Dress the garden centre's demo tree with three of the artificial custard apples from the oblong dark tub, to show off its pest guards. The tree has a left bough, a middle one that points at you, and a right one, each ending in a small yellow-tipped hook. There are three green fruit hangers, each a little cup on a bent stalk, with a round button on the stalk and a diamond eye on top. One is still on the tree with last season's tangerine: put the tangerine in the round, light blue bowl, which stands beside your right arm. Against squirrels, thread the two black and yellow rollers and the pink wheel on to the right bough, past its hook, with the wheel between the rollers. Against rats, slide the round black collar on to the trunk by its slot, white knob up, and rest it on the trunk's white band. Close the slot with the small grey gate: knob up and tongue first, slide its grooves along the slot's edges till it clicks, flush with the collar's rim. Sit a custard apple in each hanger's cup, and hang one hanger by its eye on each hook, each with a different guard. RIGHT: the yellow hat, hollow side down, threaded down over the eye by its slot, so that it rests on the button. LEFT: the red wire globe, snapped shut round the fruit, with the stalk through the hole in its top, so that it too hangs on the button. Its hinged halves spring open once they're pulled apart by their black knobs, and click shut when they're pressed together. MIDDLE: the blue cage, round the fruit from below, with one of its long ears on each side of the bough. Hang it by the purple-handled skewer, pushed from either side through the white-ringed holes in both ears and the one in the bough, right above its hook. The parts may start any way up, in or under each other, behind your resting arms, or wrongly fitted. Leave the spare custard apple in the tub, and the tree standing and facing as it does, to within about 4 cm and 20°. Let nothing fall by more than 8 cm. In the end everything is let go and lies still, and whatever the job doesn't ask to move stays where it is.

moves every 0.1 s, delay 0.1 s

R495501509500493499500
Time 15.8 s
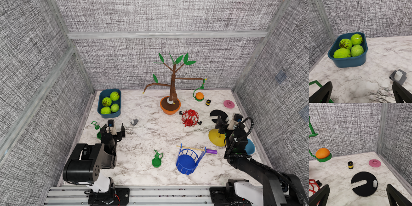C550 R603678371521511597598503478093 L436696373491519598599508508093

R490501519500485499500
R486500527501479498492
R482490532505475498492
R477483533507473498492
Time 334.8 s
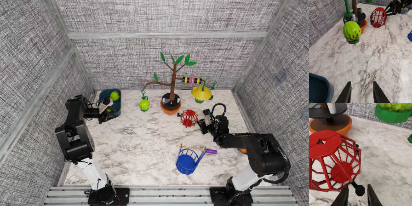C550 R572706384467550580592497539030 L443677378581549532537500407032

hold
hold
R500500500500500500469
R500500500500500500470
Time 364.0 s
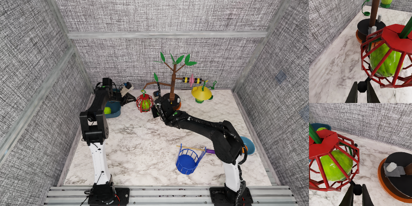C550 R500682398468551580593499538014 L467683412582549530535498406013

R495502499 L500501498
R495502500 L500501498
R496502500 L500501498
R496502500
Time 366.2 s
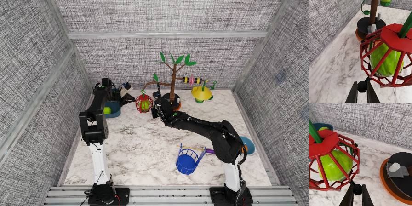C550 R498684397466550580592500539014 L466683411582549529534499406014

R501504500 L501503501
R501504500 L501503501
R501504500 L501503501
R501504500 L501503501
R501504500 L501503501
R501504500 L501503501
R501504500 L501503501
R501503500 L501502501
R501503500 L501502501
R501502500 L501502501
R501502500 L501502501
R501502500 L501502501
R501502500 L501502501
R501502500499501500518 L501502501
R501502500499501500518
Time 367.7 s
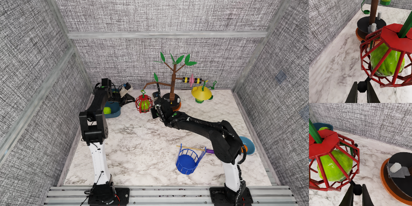C550 R498684398466550580592500539015 L465684411582549529534499406014

R501502500499501500516
L500502501
L499502501498498500490
L499502501498497500490
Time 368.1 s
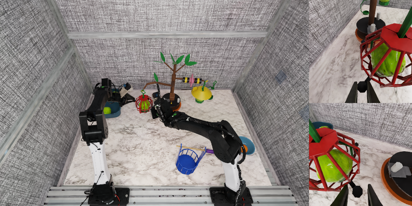C550 R498685397466551579592500540031 L466684411582549529533501406014

L499502502498497500490
L499502502498497501490
L497501503498497503490
L497501502498497503490
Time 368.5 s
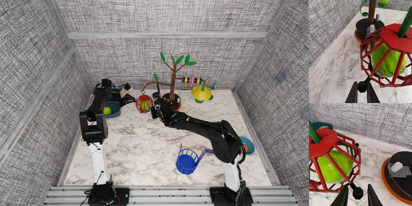C550 R498685397466551579592500539031 L466684411583547529532500405013

L496501502498497503490
L496501502498497503490
L497501502498497503490
L497501502498497503490
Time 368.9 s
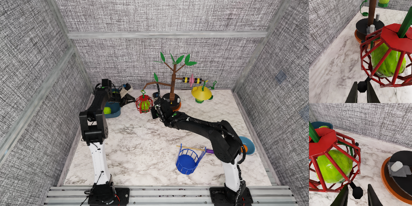C550 R498685397466551579592500539031 L466684411583547529532500405013

R501498500 L497501502498497503490
R501497501 L496501503498497503490
R500497501 L496501502498497503490
R500498500 L496501502498497502490
R500497501 L496501502498497502490
R500497501 L497501502498497503490
R500497500 L497501502498497503490
R500497500 L497501502498497503490
R500497501 L496501502498497503490
R500497501 L497501502498497502490
R500497500 L497501502498497502490
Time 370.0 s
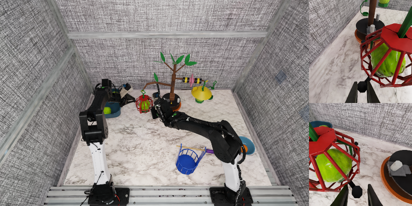C550 R498685397467552579592500539031 L466684411583547529533499406013

R500497500 L497501502499497503490
R500497501 L497501502499498503490
R500497500 L497501502499498502490
R500497500 L497500502499498502490
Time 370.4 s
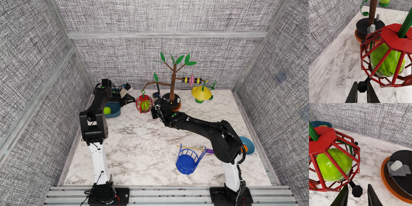C550 R498685397467552579592500539031 L466684411583548529533499406013

R500497500 L497501502499498502490
R500497501 L497500502499498502490
R500497501 L497500502499498502519
R500497500 L498500502499498502519
R500497500 L498500502499498502516
R500497500 L498499502
R500497500 L498499502
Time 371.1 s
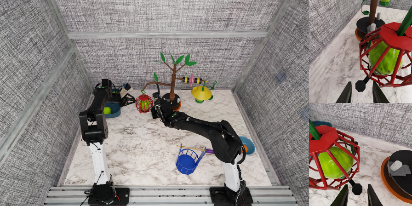C550 R498685397467552579592500539031 L466684411583548529534499406031

R500497500 L499499502
R500497500 L499498502
R499497500 L499498502
R499497500 L498498502
R499498500 L499498502
R499498500 L499498502
R499497500 L499498502
R499498500 L498498502
R499498500 L498498502
R499498500 L499498502
R499497500 L499498501
R499497500 L499498501
R499498500 L499498501
R499498500 L499498501
R499497500 L499498501
R499498500 L499498501
R499498500 L500498501
R499497500 L500498501
R499498500 L500498501
R499498500 L499498501
R499498500 L499498501
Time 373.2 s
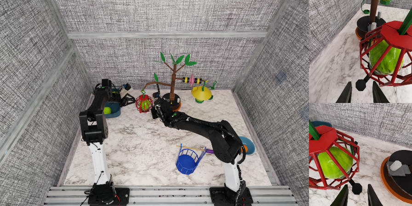C550 R499685397467552579592500538031 L466685411582549529534499406031

R499498500 L499497501
R499498500 L500497501
R499498500 L500497501
R499498500 L500497501
R499498500 L499497501
R501497487 L489491497
R504496474 L479484493
R504489462 L471482493501496501507
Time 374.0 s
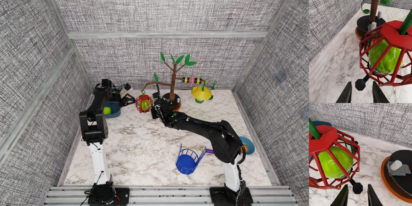C550 R499687395468553579592499539031 L465684410582550528535497406031

R503475459 L463482495502493501507
R502468469503501503500 L470486495502493501500
R507468471502502502500 L476489498502490501511
R513475469 L480492502502487502511
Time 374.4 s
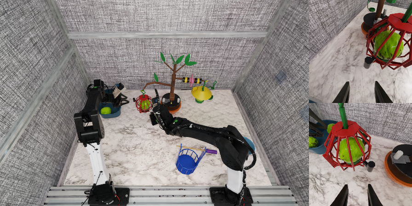C550 R497679383464549579591501540031 L453684410579551534543495410042

R515481468498502498500 L480493507503485502506
R521481467498501497500 L478492512504483502512
R527480468498501497500 L473492515505481502512
R533481468497501496500 L472492516505480503506
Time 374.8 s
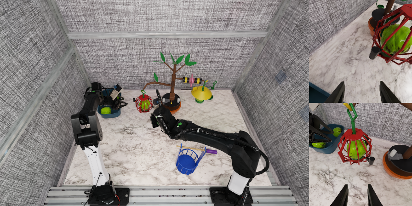C550 R500671373464549579591501540031 L449688410573553543555492417059

R537482471497500496500 L472491517505480503511
R540485474497500495500 L472490517506480503511
R544489476497500495500 L472490517506480503507
R547497484498500495500 L471490516505479503511
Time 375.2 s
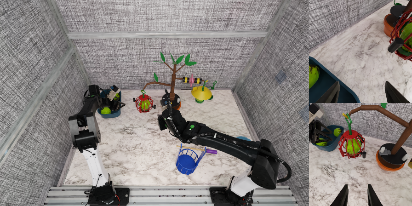C550 R508663366465550579591501540031 L443691413564555553568492427070

R550502492498500495500 L470489517506479504510
R552506499498500495500 L470489517506479504506
R536507499498499496500 L477485514506484503500
R532508500499498497500 L476485513506484503506
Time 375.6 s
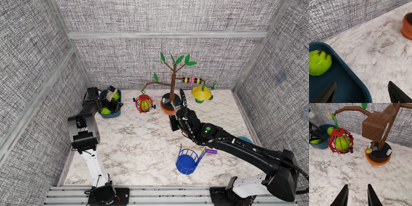C550 R525660365469550581593499536031 L436695416551558564581493442080

R534510502499498498500 L475486513506483503505
R542511505 L472489513506481504500
R531504505 L477487511506485503500
R527501505502497501500 L475485512506485503500
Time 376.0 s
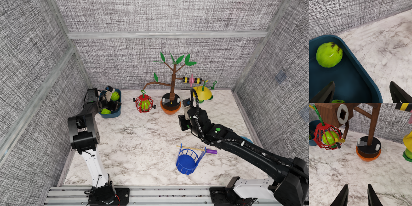C550 R538663366472552581594498534031 L431697418540559570589494454085

R527502506503496501500 L474485513506483503500
R537506508503497500500 L471489513506481504500
R527503506503497500500 L476489510505485503500
R524501506504497501500 L476491512505485503500
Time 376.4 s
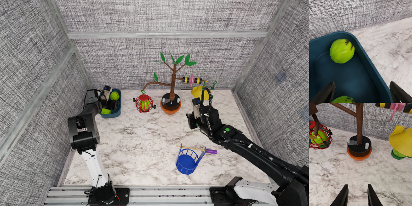C550 R550665369474551582595497531031 L425698421529560574594495467085

R525503507504496501500 L475494515505483503500
R536506510504498501500 L472498518505481503500
R526503507504498501500 L477499515505485503500
R522502507505497501500 L485505519504490502500
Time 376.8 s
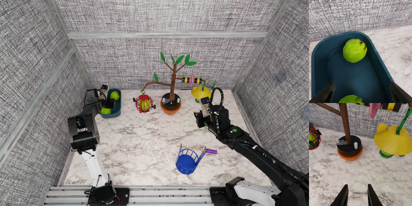C550 R561667373477549584596497528031 L420698423517560578598497480085

R523503509505496502500 L492509524503494502500
R534506512506498502500 L495510529504496502500
R524503508505498501500 L495502525505497502500
R520503508506497501500 L498494517506498502500
